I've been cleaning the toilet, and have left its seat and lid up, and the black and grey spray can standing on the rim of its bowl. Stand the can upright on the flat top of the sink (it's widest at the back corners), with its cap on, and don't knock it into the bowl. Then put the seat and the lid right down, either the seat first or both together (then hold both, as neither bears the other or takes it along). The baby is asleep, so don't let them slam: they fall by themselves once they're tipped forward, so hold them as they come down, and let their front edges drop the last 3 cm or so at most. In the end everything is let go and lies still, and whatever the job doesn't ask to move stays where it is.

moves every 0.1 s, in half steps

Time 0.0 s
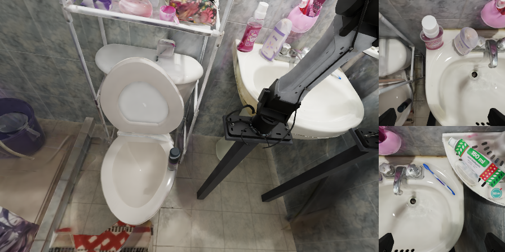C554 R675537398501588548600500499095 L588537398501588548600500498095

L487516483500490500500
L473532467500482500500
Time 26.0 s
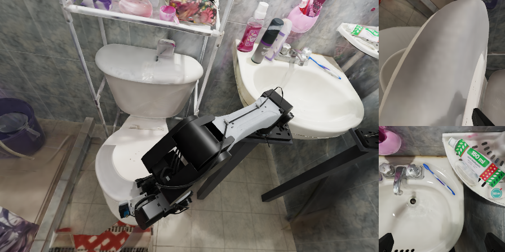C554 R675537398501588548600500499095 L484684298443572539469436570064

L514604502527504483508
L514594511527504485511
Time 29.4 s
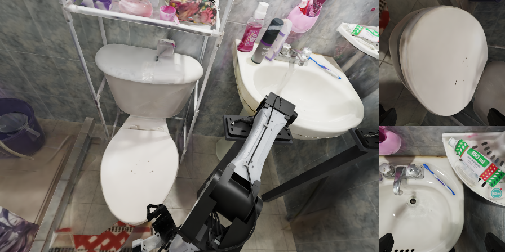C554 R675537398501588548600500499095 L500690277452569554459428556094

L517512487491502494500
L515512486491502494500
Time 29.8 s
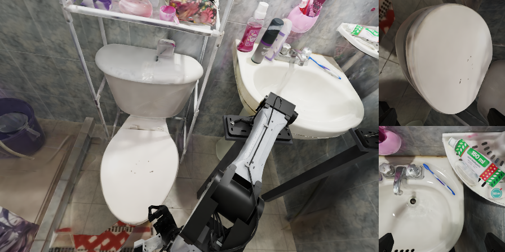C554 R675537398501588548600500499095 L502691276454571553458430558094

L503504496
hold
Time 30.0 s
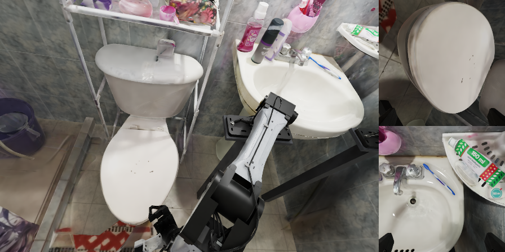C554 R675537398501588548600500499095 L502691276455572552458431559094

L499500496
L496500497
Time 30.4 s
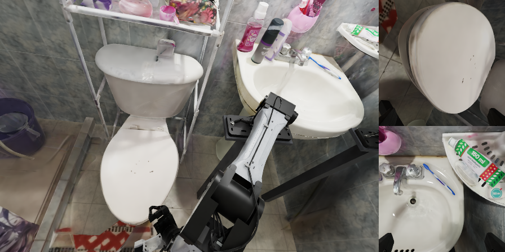C554 R675537398501588548600500499095 L502692276455572552458431559094

hold
hold
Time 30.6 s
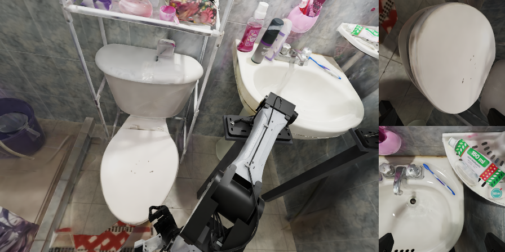C554 R675537398501588548600500499095 L502692276455572552458431559094

hold
hold
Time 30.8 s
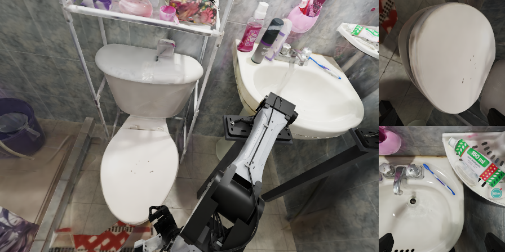C554 R675537398501588548600500499095 L502692276455572552458431559094

hold
hold
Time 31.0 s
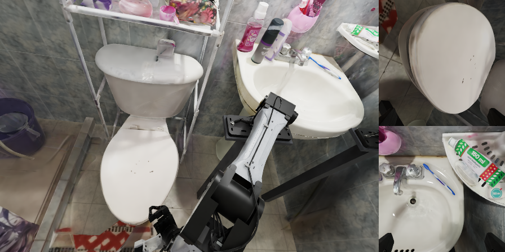C554 R675537398501588548600500499095 L502692276455572552458431559094

hold
hold
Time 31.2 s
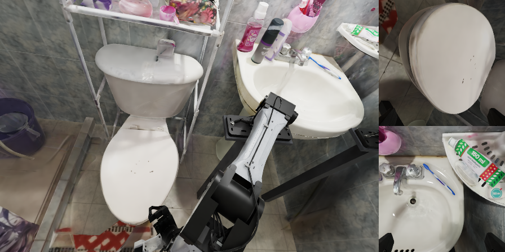C554 R675537398501588548600500499095 L502692276455573552458431559094

done
